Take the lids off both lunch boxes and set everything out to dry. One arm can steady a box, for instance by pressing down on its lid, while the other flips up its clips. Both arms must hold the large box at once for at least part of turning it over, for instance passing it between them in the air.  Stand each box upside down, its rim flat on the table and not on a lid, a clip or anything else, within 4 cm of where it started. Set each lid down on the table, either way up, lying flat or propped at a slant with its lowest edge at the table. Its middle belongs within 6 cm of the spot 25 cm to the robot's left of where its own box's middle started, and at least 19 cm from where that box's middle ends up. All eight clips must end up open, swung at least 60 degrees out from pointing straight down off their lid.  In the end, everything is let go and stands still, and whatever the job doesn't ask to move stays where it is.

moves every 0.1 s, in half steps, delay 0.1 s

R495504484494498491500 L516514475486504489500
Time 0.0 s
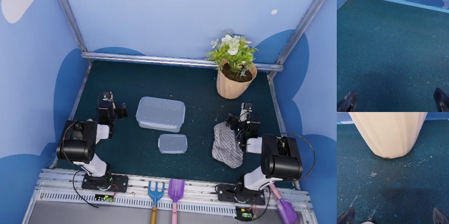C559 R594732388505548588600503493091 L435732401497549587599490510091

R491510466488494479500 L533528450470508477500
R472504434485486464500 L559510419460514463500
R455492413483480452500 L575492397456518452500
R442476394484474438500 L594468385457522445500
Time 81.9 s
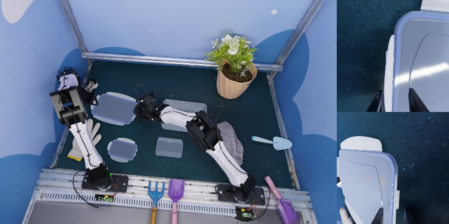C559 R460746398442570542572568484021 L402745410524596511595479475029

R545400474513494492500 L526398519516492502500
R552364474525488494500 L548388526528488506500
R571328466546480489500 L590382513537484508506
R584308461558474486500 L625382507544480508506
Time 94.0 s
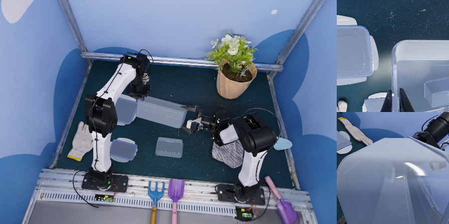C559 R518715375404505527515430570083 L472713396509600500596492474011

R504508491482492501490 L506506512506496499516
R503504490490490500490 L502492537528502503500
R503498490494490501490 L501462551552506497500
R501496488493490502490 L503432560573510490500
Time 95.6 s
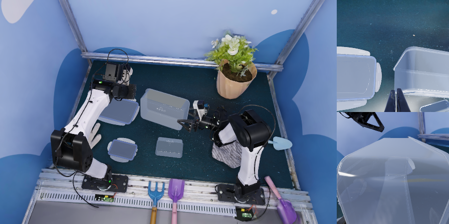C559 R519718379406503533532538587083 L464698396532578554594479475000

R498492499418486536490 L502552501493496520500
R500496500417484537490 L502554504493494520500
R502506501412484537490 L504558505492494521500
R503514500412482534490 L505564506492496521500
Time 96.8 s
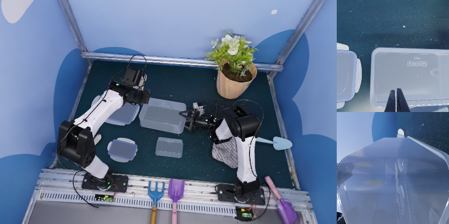C559 R519730383404510527509600497083 L479706393531583546594477476000

R491488496500492493490 L509602504483498522500
R494494495508492496490 L508602509486500522500
R496506492507492498490 L497598508494500521500
R496518489504492498490 L486598502499502522500
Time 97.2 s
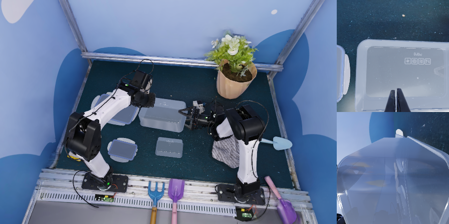C559 R518729383404512526511599495083 L484716393531587539595477477000

R494516491504492498490 L473594490496502522500
R494516491504492498490 L465588486495502524500
R496512489502492497490 L468570493495502524500
R497512488502492497490 L470558497498502523500
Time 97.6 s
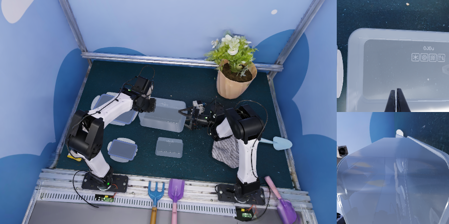C559 R518729384404512527511599496083 L483724390530588536595477478000

R498512486504490498514 L472548501499502522500
R499514482504488498508 L473546500499500522500
R514520478500488497508 L471548498498500523500
R526520475501490496500 L470548497498502523500
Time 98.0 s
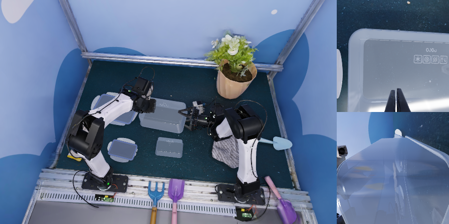C559 R518732383404513526512599495089 L483724390529588537595478478000

R537522470499490492500 L474542498497502520500
R544530471495492486500 L480526500499502514500
R542526471494492481500 L481524498499502514500
R543532470486494475500 L482522497498500513500
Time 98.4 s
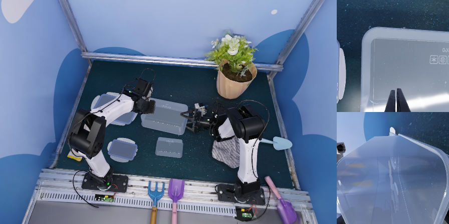C559 R523734382405518525517598496089 L482727391526589537596482477000

R542526467483496472500 L485522494496500512500
R542520464482496474500 L486520492494498508500
R540500457480496473500 L486520485491500508500
R536480452482494474500 L487520480490502507500
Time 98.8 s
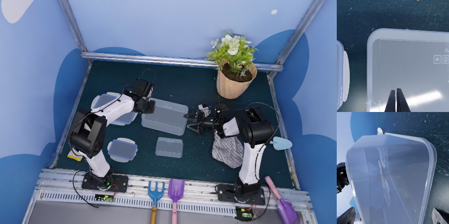C559 R528737379408531524530595489089 L481727392524589539596485476000

R530454450486494475500 L474506465488504509500
R524432455494494478500 L461490453487504508500
R514420471505494486500 L437452435488504506500
R506420485512494494500 L416416419492504504500
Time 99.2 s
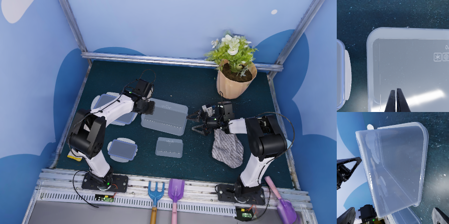C559 R532728374412543522541590485089 L477727388521591535596488474000

R503446490508494499500 L413378427502504497540
R502468491506494502500 L426350442514504488540
R500478493504494501500 L445364466518502486540
R499478494506494502500 L466380489522500484540
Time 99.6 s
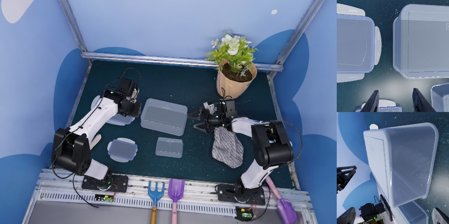C559 R532725374413545522543589486089 L461711379518591538597490477046

R500474497508494503500 L490416500518502486540
R498472499509494504500 L506442499512504487525
R498472499509494504500 L514452501511504488508
R498476499508494506500 L516452505512504487500
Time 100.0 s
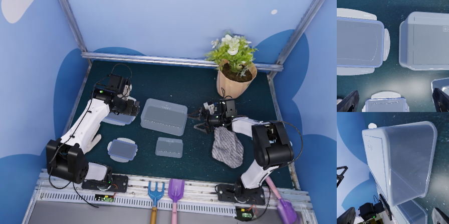C559 R532723374413545522543589488089 L458707378518590540597491477089

R498484499505496504500 L517450508514502485500
R500494497 L517450508514502485500
L514456505512502487500
L509470504509500492500
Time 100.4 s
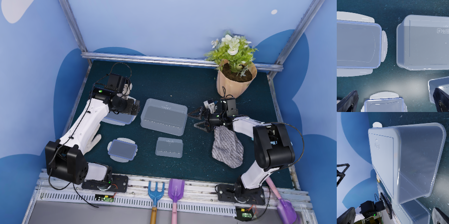C559 R532722373412543521542590490089 L460702379522588543596488475089

L505486504504500495500
L502498504
hold
hold
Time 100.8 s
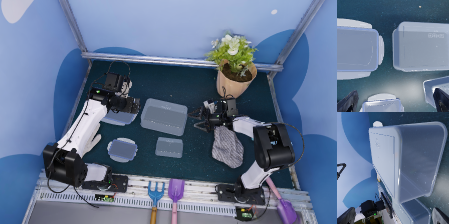C559 R532721373412543521542590490089 L460700379524586544596486475089

hold
hold
hold
hold
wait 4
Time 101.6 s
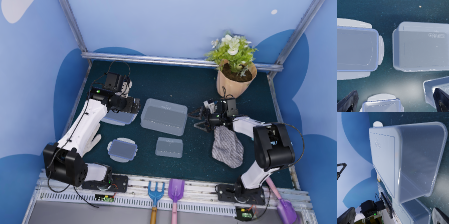C559 R532721373412543521542590490089 L461701379524586544596486475089

hold
hold
hold
hold
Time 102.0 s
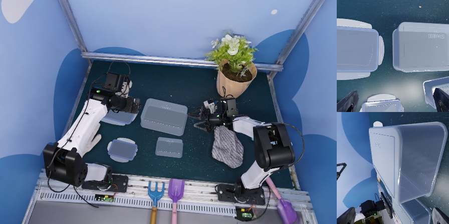C559 R532721373412543521542590490089 L461701379524586544596486475089

hold
hold
hold
hold
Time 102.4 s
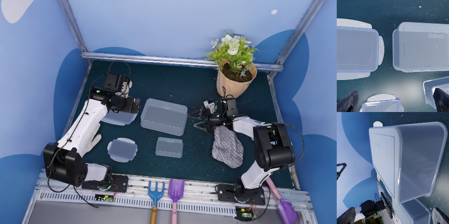C559 R532721373412543521542590490089 L461701379524586544596486475089

done
